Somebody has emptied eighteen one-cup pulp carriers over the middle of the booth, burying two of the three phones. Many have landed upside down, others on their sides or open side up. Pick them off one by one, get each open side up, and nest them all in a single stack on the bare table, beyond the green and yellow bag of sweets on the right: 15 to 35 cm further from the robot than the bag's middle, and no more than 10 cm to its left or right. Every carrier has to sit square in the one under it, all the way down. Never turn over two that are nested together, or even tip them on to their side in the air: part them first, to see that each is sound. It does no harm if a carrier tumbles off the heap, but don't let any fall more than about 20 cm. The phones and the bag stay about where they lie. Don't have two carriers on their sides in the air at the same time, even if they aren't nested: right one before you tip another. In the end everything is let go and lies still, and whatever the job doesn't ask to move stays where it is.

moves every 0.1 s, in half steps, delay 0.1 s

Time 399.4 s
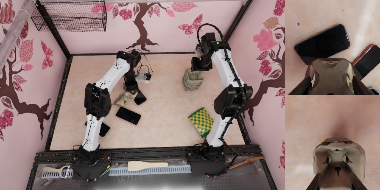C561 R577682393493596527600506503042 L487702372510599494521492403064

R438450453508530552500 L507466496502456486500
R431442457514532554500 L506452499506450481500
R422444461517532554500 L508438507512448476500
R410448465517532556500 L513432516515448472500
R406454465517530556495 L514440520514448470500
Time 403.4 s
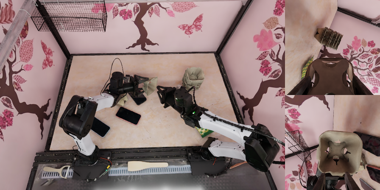C561 R521679359444533576505593464029 L508689373591522535506409541064

L506478512511502481500
L505480511512500485500
L503480510512500489500
L501478511513500491500
L501478511514500493500
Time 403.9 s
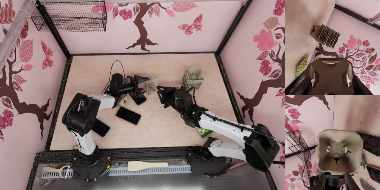C561 R521679359444533576505593464029 L509689374593516534500410543064

L501480511515500495500
L501482511515498495500
L501484511513498495500
L500484509512498496500
L499488507508498498500
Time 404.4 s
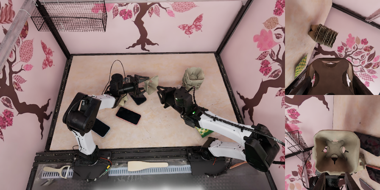C561 R521680359444533576505593463029 L510688374593513535498408540064

L498490505
L498494505
L498496505
L500498504
L499498503
hold
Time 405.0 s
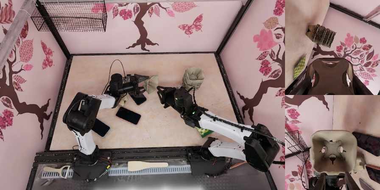C561 R521680359444533576505593463029 L510687375593511535497407538064

hold
hold
R491494513501498502500
R481488525500498504500
R464498548501496506500
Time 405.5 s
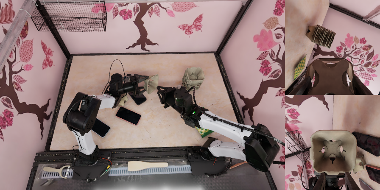C561 R521680359444534576506593463029 L509687375593511536497407537064

R446504566502494508500
R453500558503496510500
R457492551505496511500
R458482546508496512500
R464486543508496512500
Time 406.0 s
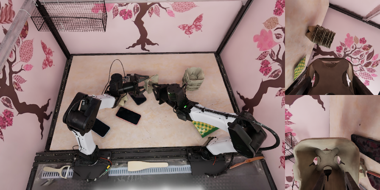C561 R515686368444536574507592460029 L510687375593511536497407537064

R473496534507496510500
R482494523505496509515
R486486516506498508515
R488482513506498508509
R488484513504498507500
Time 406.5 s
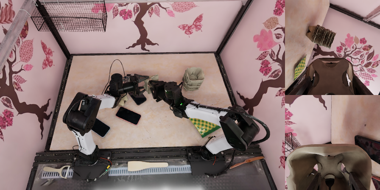C561 R512687371443534575505592462042 L510687375593512536497407537064

R489488510503496505500
R489488510503496505500
R491490509503498505500
R495492507
R496494505502500504519
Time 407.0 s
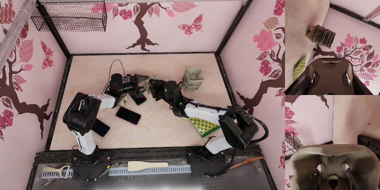C561 R511686373442532575504593463043 L510687375593512536497407537064

R498496501501500502519
R500498500500500500510
R500498500500500500508
R500498500500500500508
R500498500500500500508
R500498500500500500508 L500498500500500500530
